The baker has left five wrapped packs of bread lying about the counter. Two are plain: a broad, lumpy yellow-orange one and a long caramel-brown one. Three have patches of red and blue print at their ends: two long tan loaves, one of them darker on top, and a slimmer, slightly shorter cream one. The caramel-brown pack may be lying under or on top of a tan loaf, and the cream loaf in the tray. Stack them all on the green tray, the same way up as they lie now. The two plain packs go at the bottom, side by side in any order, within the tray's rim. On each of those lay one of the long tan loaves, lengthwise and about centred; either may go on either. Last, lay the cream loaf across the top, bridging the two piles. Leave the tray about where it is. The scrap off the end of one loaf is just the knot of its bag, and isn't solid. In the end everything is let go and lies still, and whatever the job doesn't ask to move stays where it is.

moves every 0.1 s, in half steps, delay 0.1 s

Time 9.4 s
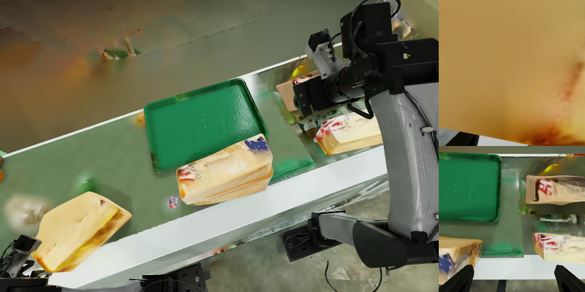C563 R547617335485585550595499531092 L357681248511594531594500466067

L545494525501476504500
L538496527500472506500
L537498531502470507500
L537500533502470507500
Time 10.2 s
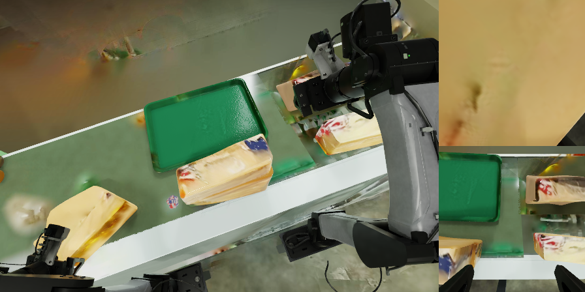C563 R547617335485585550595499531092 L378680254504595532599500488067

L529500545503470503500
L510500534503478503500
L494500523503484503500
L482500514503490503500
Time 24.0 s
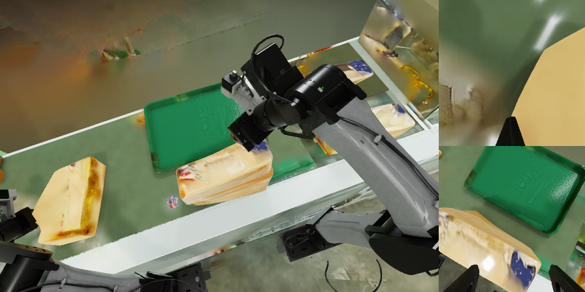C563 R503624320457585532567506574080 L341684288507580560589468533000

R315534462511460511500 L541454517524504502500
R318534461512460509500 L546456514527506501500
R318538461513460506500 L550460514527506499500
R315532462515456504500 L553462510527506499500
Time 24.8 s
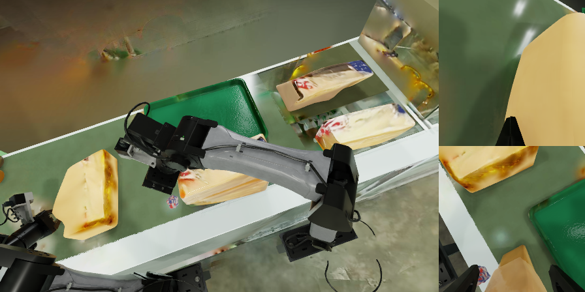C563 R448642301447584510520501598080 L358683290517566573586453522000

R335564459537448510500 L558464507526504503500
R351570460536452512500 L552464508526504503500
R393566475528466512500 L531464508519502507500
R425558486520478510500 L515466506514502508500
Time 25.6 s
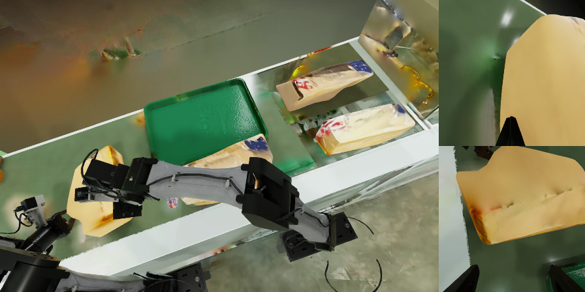C563 R420659292441580507487482598080 L368682291522556580583447515000

R485520502506498502500 L501472502506500510500
R487520503 L501472502506500510500
R489522501 L501472502506500510500
R491522502 L501472502506500510500
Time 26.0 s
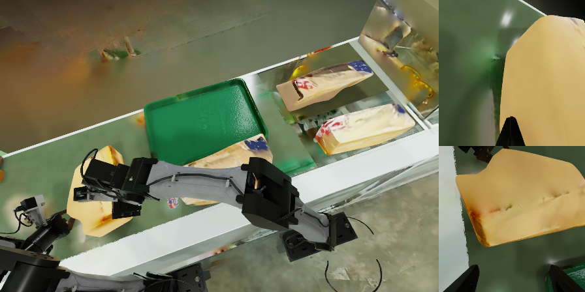C563 R419658292440580507488482598080 L368682291522556580583447515000

R491524502 L501472502506500510500
R491522502 L501474502506500508500
R491522502 L501484502
R492522500 L500496500
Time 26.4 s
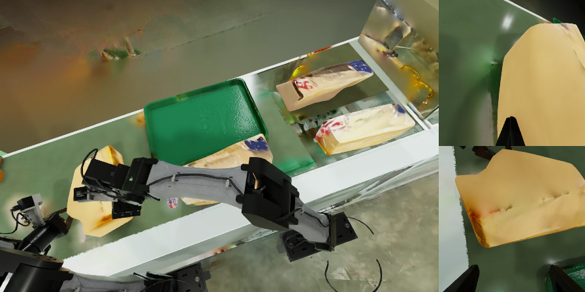C563 R419659292440580507488482598080 L368679291519555581585450514000

R492522500
R491522502
R492522500 L500504500
R492522500 L501504498
R492522500 L501504498
R492522500 L501504498
R492522500 L501504498
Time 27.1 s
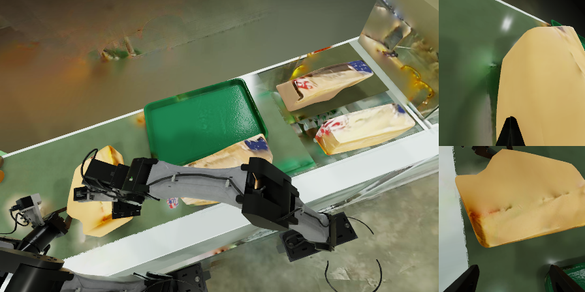C563 R419659292440580507488481597080 L368678291519555581586450513000

R492522500 L501504498
R496520501 L501504498
R498512501 L500504500
R498504501
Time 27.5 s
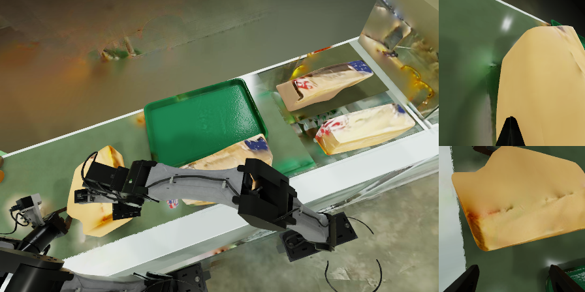C563 R418661292440580508487480597080 L368678291519555582586450513000

hold
hold
R495502517501492498500 L492506498498498499500
R491502535501482498500 L483506495496496499500
R490500553501474498500 L482508499496488499500
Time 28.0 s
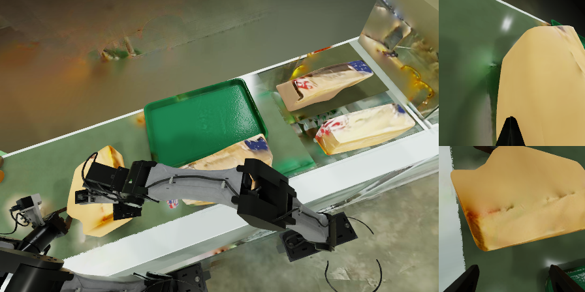C563 R418662293441580508485479597080 L368678291519555582586450513000

R492490566498468499500 L479508502496482499500
R502484561496470499500 L482508505496476499500
R508484539494470498500 L479498509498474501500
R509500506492476498500 L474488512498476506500
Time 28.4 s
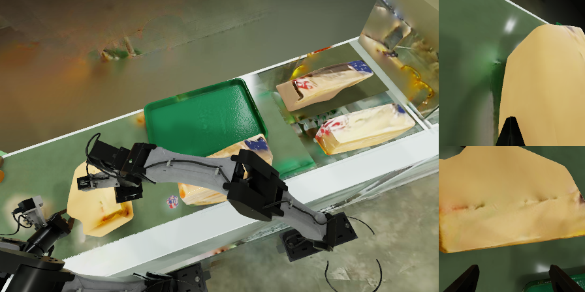C563 R415662305439579505476475594080 L368680291515554583583448519000

R507516489490482497500 L472488511497476503500
R505540483490488497500 L477492510497480503500
R502562484491492495500 L478494511497484503500
R498578485490494497500 L481496509497488505500
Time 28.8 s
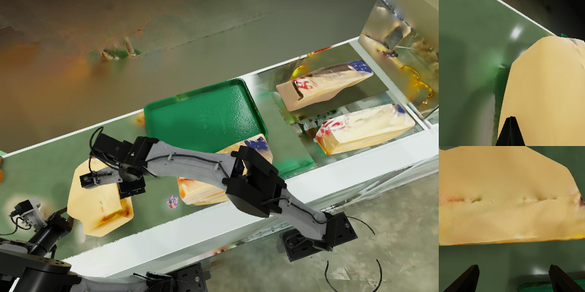C563 R416665306440580501469476592080 L367679291507553584580447527000

R491572489491494502500 L481498507494492507500
R488556492493496504500 L486500507494494507500
R485540494494496507500 L488502507494496507500
R475520491494496507500 L490502506494496507500
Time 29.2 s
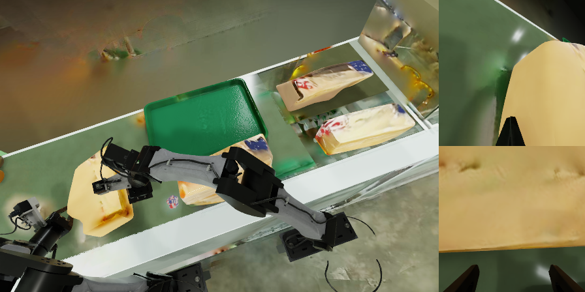C563 R416677306443582500468478592080 L366679292505553585579446528000

R470510488494496507500 L492502506494498507500
R455494475492494512500 L511504511494500500500
R439470467493492519500 L529504516495502497500
R419432453493486533500 L556506521498506483500
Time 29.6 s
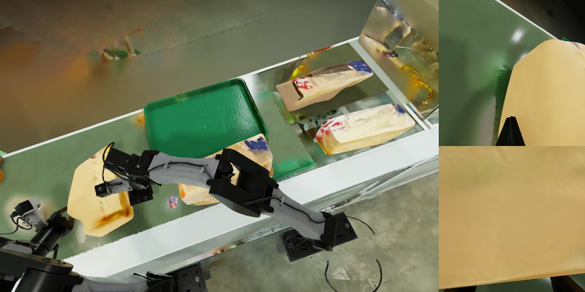C563 R414683305443582499467478592080 L367680292505552585579446528000

R407406444492480545500 L574508526500510471500
R397386431491476556500 L586506527503512459500
R378362413490470568500 L608506529503514449500
R374352408491466572500 L614504529504516445500
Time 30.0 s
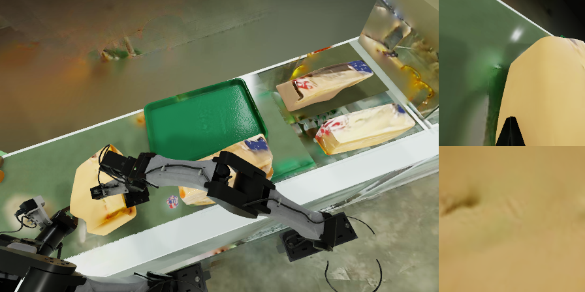C563 R411682304442581499467477591080 L369680293506552585580446528000

R369344402490466576500 L619504528506516441500
R371344403490466576500 L619504528506516441500
R371344403490466576500 L616504529506516441500
R371344403490466576500 L614500529505516443500
R371344403490466576500 L614500529505516443500
R370344405490466576500 L614500529505516443500
R371344403490466576500 L614500529505516443500
R371344403490466576500 L614500529505516443500
R370344405490466576500 L614500529505516443500
R374320406491462580500 L616486531510516447500
R376298406493460585500 L618470532514516450500
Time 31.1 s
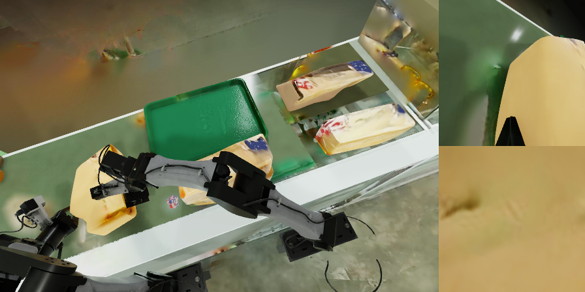C563 R411682304442581499467477591080 L370680293506552585580446528000

R374270406492460589500 L615446535515516452500
R374240406494460592500 L610424538519518451500
R378218407492460591500 L617408544518520447500
R386200409492460591500 L622400547518522443500
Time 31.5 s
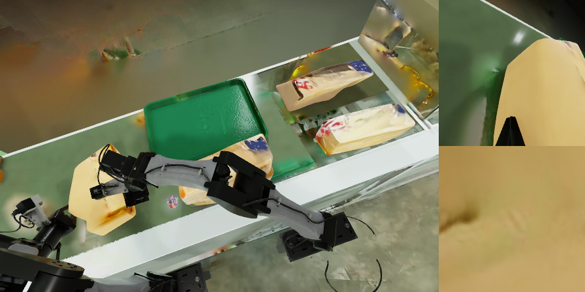C563 R411681304441581500466476591080 L370675293502552585582451528000

R400192417492462589500 L633394559516526440500
R413192425493464587500 L648398567515530436500
R429198439493464585500 L666414582512536433500
R440200455496464584500 L678422594510540432500
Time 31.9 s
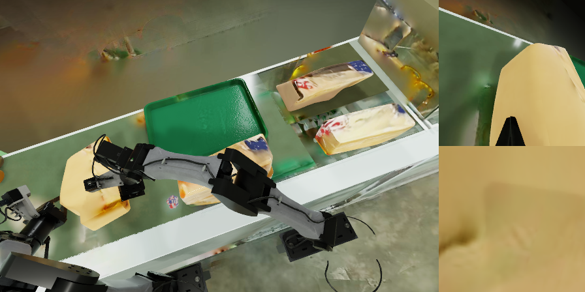C563 R411673308439580500468476592080 L371662297501550587585454526000

R447214473498466582500 L688436609510544434500
R446228485502464583500 L694444617508546438500
R442238493506464586500 L697450622507548442500
R435244497509464589500 L699450622508550446500
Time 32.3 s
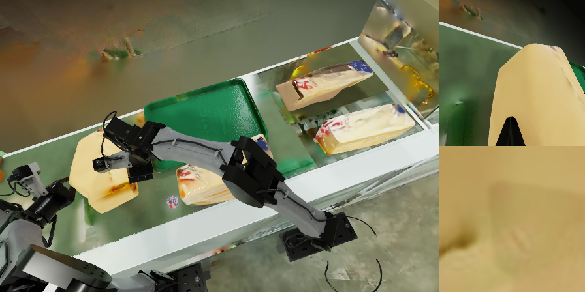C563 R420667319442582500471479594080 L379657310508551586585452521000

R432248498511462590500 L699448620509552451500
R430252500511462588500 L702448617509554453500
R436260499514462587500 L712450613508556455500
R440268498514464585500 L721456612508560455500
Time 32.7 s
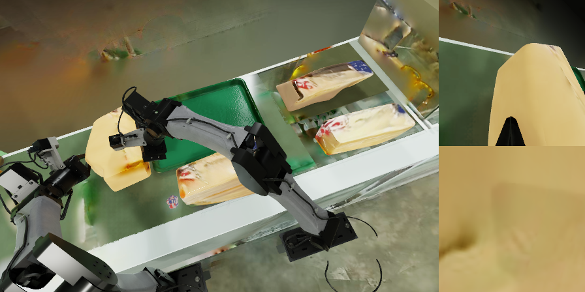C563 R429665334442582501474480594080 L389654326511552585586452517000

R450278495515464581500 L730464606508562455500
R456292492516464579500 L741472598508564456500
R463306484514464578500 L752482587505566458500
R466316480515462576500 L757484578505566460500
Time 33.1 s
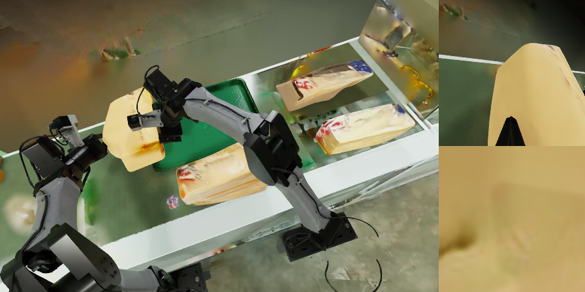C563 R444663348443582504478480595080 L403652342516551584587452513000

R463320482518462577500 L758484572506566462500
R456322488520460578500 L755478567509564465500
R442326484522460579500 L742478561511564468500
R428332483524458579500 L732480554513562468500
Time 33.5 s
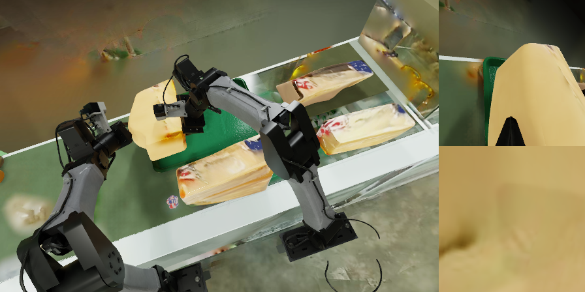C563 R459665355445583504481482597080 L417654351521552583586450509000

R408338473524458579500 L714486543510562470500
R390340468526458580500 L699486537512560470500
R372328459526456582500 L681476526514558471500
R363318455528456580500 L671464517514558471500
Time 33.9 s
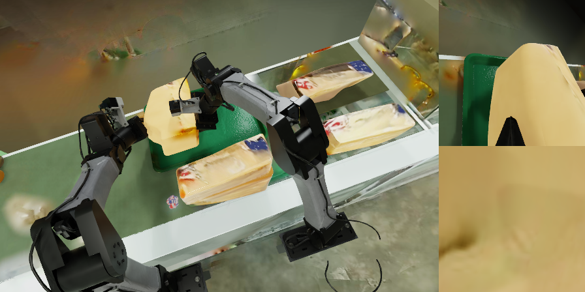C563 R467670359445584505483484597080 L426659356524553581586450508000

R358310449528454580500 L666458514514556471500
R359310447526454580500 L667458510514556471500
R359312445524454579500 L667460510512558470500
R360312443524454579500 L668460508512558470500
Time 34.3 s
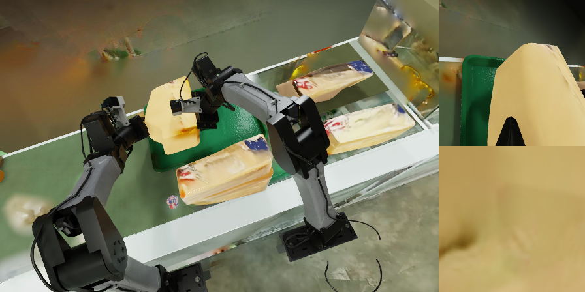C563 R467670360444583506484482597080 L426659357523552582586450507000

R362312444524454579500 L668462508512558470500
R360312441524454579500 L668462508512558470500
R362314444524458579500 L670466509510560470500
R362316444524460579500 L670472509510562470500
R361316446524462579500 L669476511508564469500
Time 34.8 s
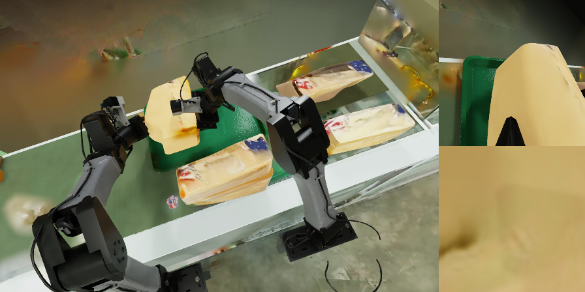C563 R467670361444582507484481597080 L426659357523552582586450507000

R361314446525464577500 L671478511508566469500
R361310448527466578500 L671476513511568468500
R360306452529468578500 L671474511511570468500
R358310451529466578500 L671482511511570468500
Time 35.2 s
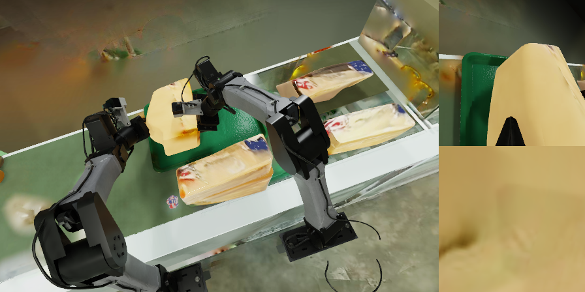C563 R467673360444582507486482597080 L426662358525553581586449507000

R355316454530464579500 L670488509513568468500
R352322456532462579500 L668498506513566468500
R350326455532460579500 L667504504513564468500
R350330455532460579500 L665510501513562468500
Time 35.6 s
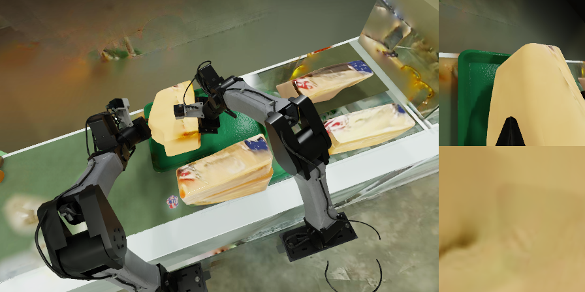C563 R468677360444582509489481598080 L426665359527553580586449505000

R349332455530458579500 L666516497510562470500
R349336455530456579500 L665520497510562470500
R347338452529456576500 L666526493506562469500
R353348446522456572500 L666536485499560466500
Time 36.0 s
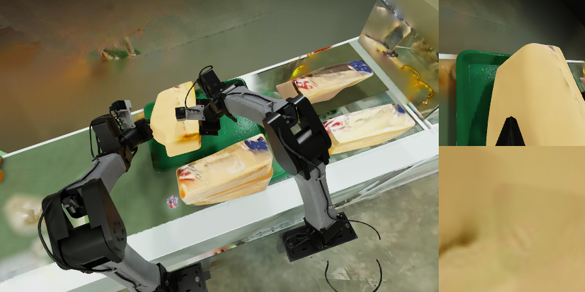C563 R468680362443581514491477597080 L426669361528551582586449502000

R357356439517456567500 L666544475491558464500
R368370437510458561500 L658552468484552467500
R379388436506460555500 L649564464478548467500
R379386436506462555500 L648562466478548467500
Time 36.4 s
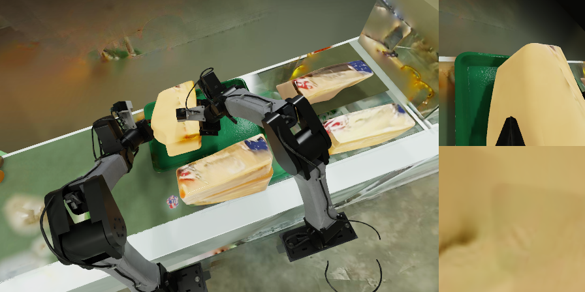C563 R468682362443580516491475596080 L427670362528549582586450500000

R376384437506462555500 L650558466478548467500
R376384437506462555500 L650558466478548467500
R376382437506462555500 L650558466478548467500
R376382437506462555500 L650558466478548467500
R376382437504462555500 L650558466478548467500
R376382437504462555500 L650558466478548467500
R376382437504462555500 L650558466478548467500
R403410453503470542500 L616546476484538475500
R430438469502480530500 L583534485488526482500
R454460479501486519500 L555522490493518488500
R478482490502494509500 L528510497497508495500
R493488494500496506500 L511504497499506498500
R511494499499500502500 L496498499500504500500
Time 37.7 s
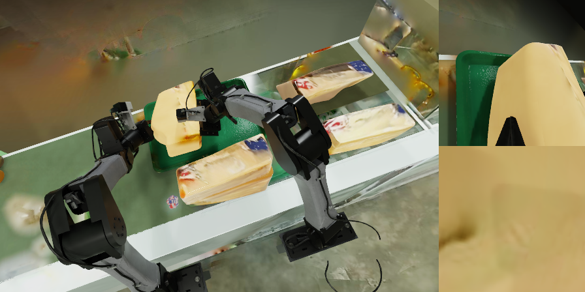C563 R468682363443581516491474596080 L426671361528549582586449501000

R517490498 L490494497
R520484501 L487490501
R518458496497498505500 L495468503502506499500
R519434497497498505500 L492450506502502501500
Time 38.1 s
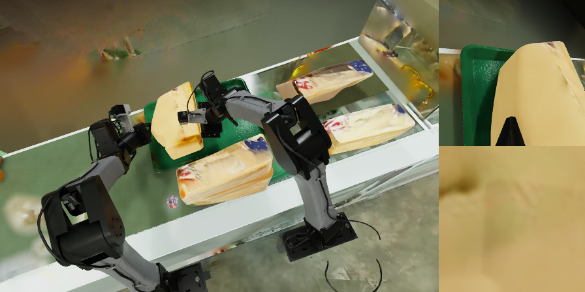C563 R469684362445582515489475596080 L425672359530551581585448501000

R522410496497498505500 L487426509
R520386495496498507500 L484400514507500504500
R518364496498498508500 L479384517511500507500
R520356495497500510500 L477386517511498507500
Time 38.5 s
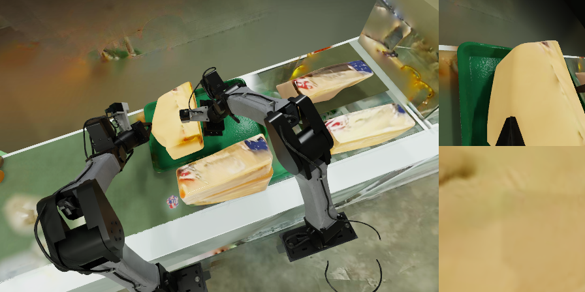C563 R472680362446583514489476596080 L425667358533553578584446501000

R543368501486518505500 L486398505507502512500
R567384506473534499500 L499406496504506518500
R603406526460566493500 L542412474502520532500
R634424540452590487500 L579412459503532542500
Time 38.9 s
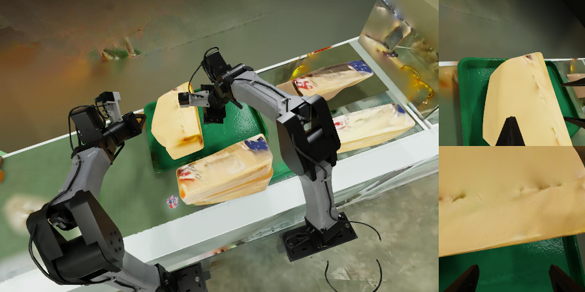C563 R476666367447583518497478597080 L424655357534553578586448498000

R662454546445610483512 L617416436504544553540
R674482545441620482512 L636420425507552558540
R687508536442626484506 L632428411512556561540
R693514529446630485500 L624438403512556561540
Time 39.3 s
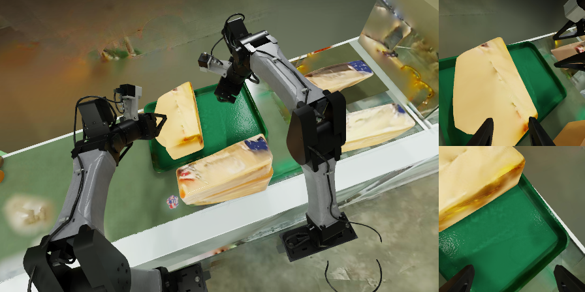C563 R496655379461588527545492589091 L446643347543558569590466473043

R700504527459632489500 L616456393517560560540
R703490532471634492500 L613468388517564559526
R707488525481634495500 L605478379524566558510
R707488525488632497500 L599488371528568557500
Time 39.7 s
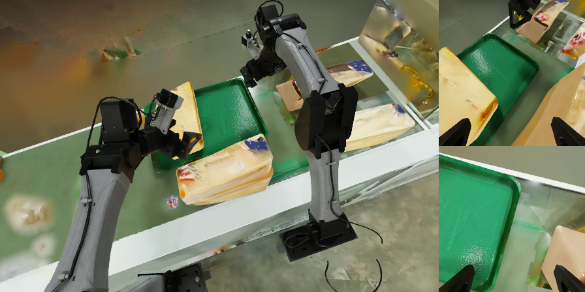C563 R524656388483593532589500546091 L469633329552563558579491439090

R707492517496632499500 L580504381526564550500
R707490517506632500500 L563514397525556546500
R705488516516632502500 L537534442513538537500
R703484522529632502500 L522548473500524529500
